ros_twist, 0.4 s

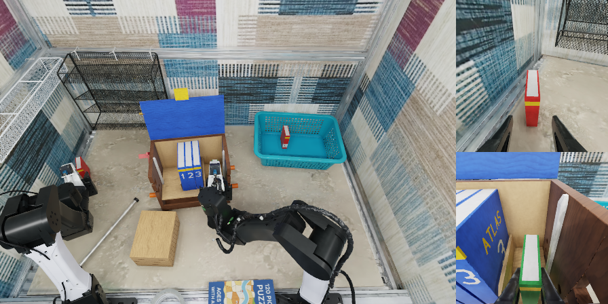R 370 -30 155, 98 5 -19, 5 -100 -2, 20. L 425 476 78, 90 37 -22, 38 -93 0, 43. Camera -115 -61 876, 63 -1 -78, -2 -100 0

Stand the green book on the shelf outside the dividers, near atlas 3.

right_twist: {linear: {x: -0.001, y: -0.001, z: 0.002}, angular: {x: 0.00, y: 0.00, z: 0.00}}
right_gripper: {position: 0.000}
left_twist: {linear: {x: 0.000, y: 0.000, z: 0.000}, angular: {x: 0.00, y: 0.00, z: 0.00}}
left_gripper: {position: 0.044}
